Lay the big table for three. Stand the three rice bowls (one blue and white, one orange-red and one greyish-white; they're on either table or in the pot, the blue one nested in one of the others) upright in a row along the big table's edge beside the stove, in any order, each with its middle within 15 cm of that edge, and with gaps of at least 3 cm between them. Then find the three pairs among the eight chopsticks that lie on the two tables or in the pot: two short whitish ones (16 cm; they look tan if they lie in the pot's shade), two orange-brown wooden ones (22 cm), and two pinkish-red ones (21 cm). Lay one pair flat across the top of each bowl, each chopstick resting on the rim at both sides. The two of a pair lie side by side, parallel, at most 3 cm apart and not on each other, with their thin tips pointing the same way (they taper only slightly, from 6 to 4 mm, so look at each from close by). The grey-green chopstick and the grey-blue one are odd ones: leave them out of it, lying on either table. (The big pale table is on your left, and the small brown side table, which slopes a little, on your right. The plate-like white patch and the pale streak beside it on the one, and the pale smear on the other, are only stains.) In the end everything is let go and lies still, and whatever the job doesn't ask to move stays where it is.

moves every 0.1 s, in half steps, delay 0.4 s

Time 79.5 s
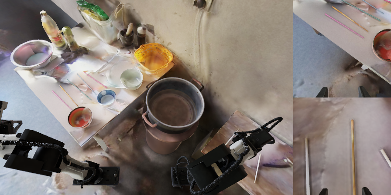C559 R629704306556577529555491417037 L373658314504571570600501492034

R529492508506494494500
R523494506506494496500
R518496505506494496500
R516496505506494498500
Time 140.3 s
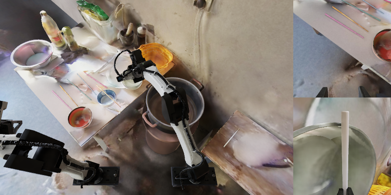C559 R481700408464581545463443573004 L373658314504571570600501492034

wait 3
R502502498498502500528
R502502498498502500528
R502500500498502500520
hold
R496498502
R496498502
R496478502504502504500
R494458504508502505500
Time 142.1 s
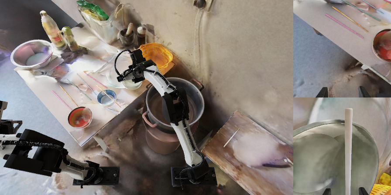C559 R482700408464582544463444574031 L373658314504571570600501492034

R556426470493528517500
R568450465489534517500
R571462459487540519500
R555466462489534517500
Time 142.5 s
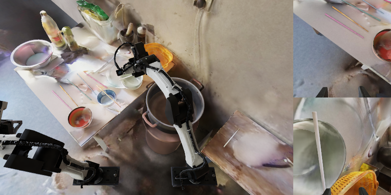C559 R482684408461577551467437570031 L373658314504571570600501492034

R556454468495536518500
R562452469495540520500
R556458470497536518500
R560456474499540518500
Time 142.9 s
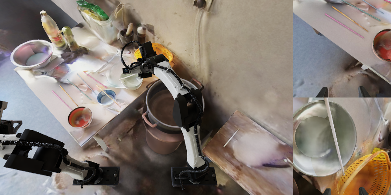C559 R494681401466580548482444581031 L373658314504571570600501492034

R564460469499542518500
R554464472501536516500
R560462474501540516500
R566462475501544516500
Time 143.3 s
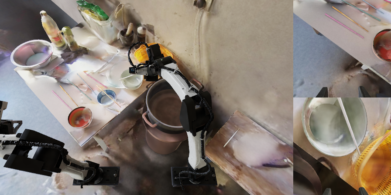C559 R504681395469583547499450587031 L373658314504571570600501492034

R557466478501538514500
R564468473501540512500
R570474467499544512500
R560478468499538510500
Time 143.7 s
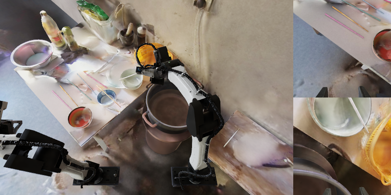C559 R512681390472584546513456589031 L373658314504571570600501492034

R566476467501542510505
R572480463499544510505
R564484463498538506500
R570482465498542506500
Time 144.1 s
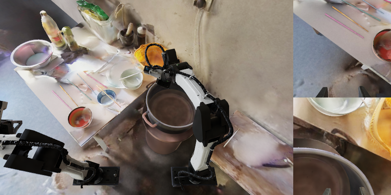C559 R521680385475586545531463587031 L373658314504571570600501492034

R573484461496544506500
R563488459496540506500
R571488457496542506500
R573490453494544506500
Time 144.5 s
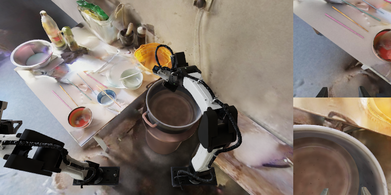C559 R532680380480587546550469581035 L373658314504571570600501492034

R563492457496538504500
R567492455496542504500
R571494451494544504500
R561494456496538502500
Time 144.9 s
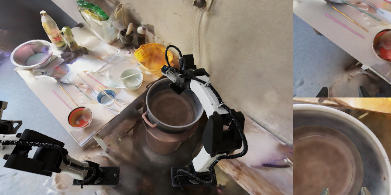C559 R542680375485588545565475572035 L373658314504571570600501492034

R569494455496542502500
R571498451494544502500
R563498453496540500500
R567498451496542500500
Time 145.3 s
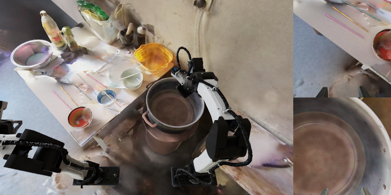C559 R552681369490590543578481559035 L373658314504571570600501492034

R568498447494544500500
R561498454496538500500
R565498451496540500500
R568500447494544500500
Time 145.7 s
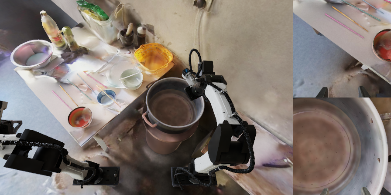C559 R562682364495591540588486544035 L373658314504571570600501492034

R559500452496538498500
R563500449494540498500
R566502445494542498500
R557500452496538498500
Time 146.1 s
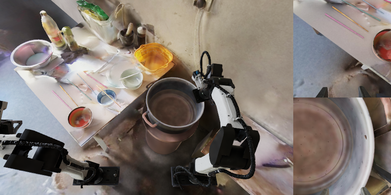C559 R571682359500593537596489528035 L373658314504571570600501492034

R560502448494540498500
R562504445494542500500
R553504450494536498500
R556512448494538498500
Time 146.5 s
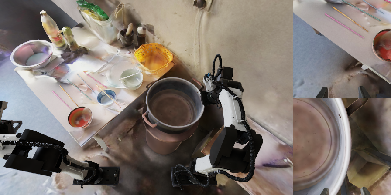C559 R582683353504594533599492509035 L373658314504571570600501492034

R556522448492540499500
R551524450494536498500
R559532452494540498500
R559540454492540499500
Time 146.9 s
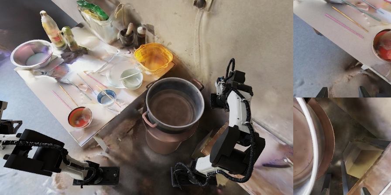C559 R591684348508595529599495491035 L373658314504571570600501492034

R557540462494538498500
R566546463494538498500
R568552463494540498500
R564548467494538496500
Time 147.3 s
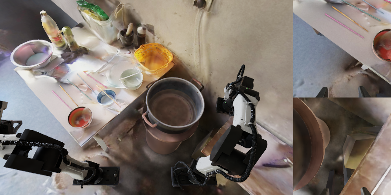C559 R599688341510596524596497473035 L373658314504571570600501492034

R564550465494538496500
R562548467494536496500
R560546466494536496500
R544534475496526494500
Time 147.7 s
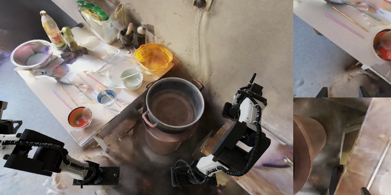C559 R608694335511598519590499455035 L373658314504571570600501492034

R536528477496524494500
R533526480496520494500
R532528478494522496500
R530526478494520494500
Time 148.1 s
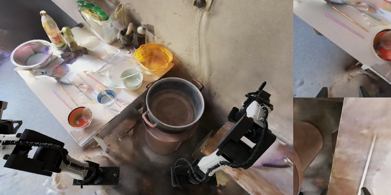C559 R616700331511598515582500442035 L373658314504571570600501492034

R527520482496516494500
R525514484495514492500
R523514484495514492500
R523516484496514494500
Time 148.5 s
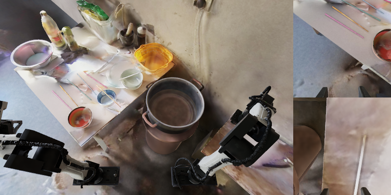C559 R621703329511599513576500435035 L373658314504571570600501492034

R523516484496514494500
R519512487496512494500
R515508491495508492500
R512504495495506492500
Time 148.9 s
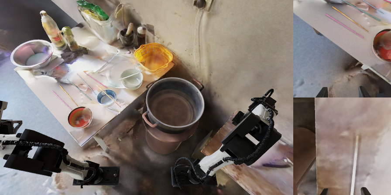C559 R623706327511599512572500431035 L373658314504571570600501492034

R512502495495506492500
R512502493495506492500
R512502495495506492500
R512500495495506492500
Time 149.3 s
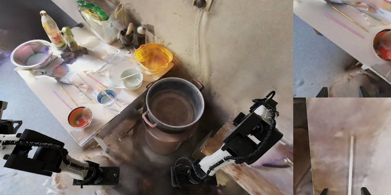C559 R625707326510599511569501428035 L373658314504571570600501492034

R512500495497504490500
R512500495497504490500
R512500495497504490500
R510500493495504492500
R510500493495504492500
R510500493495504492500
R510500493495504492500
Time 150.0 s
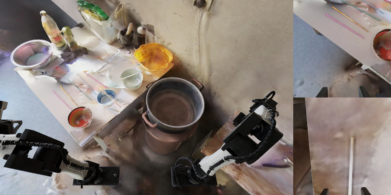C559 R625708326510599511569501428035 L373658314504571570600501492034

R510500493495504492500
R510500493495504492500
R508500493497504492500
R506500496498504494500
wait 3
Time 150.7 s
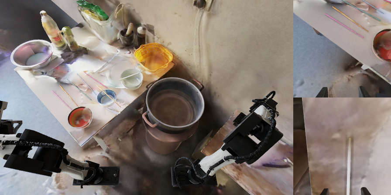C559 R626708326512599510568499427035 L373658314504571570600501492034

hold
R496502498
R496502498
R496500498
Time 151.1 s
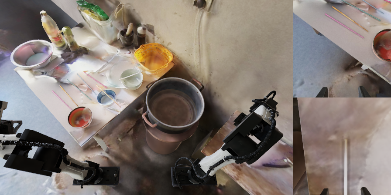C559 R627707325514599509567497426035 L373658314504571570600501492034

hold
hold
R494502494
R491506491498498502500
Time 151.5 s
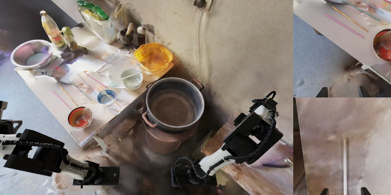C559 R627708325514599508567497426035 L373658314504571570600501492034

R489508489
R489504489
R487504489498498502500
R489502489
R491498491
R489500487500498500500
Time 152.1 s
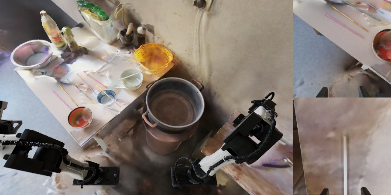C559 R626709324513599507567497426035 L373658314504571570600501492034

R489498487
R493496488500498500500
R495496490
R497496490
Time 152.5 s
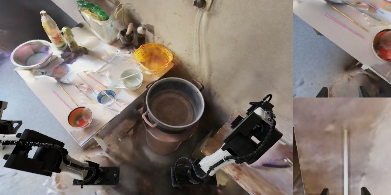C559 R623712322511599505567497426035 L373658314504571570600501492034

R495502490498498502500
R497504492
R500504494498498502500
R497508492496498504500
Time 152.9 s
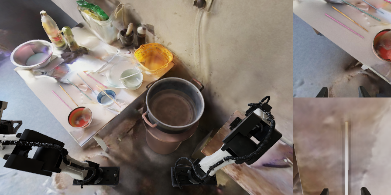C559 R622713321510599504567497426035 L373658314504571570600501492034

R495514490494498506500
R495518490494498506500
R493522488493498509500
R493524488493498509500
R493522488493498509500
R493522488493498509500
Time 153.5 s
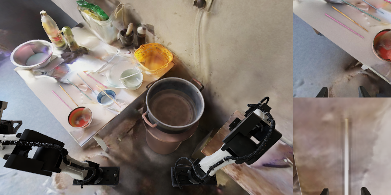C559 R621714320509600504567497426035 L373658314504571570600501492034

R493522488493498509500
R493522488495498508500
R493522490495498508500
R493522488495498508500
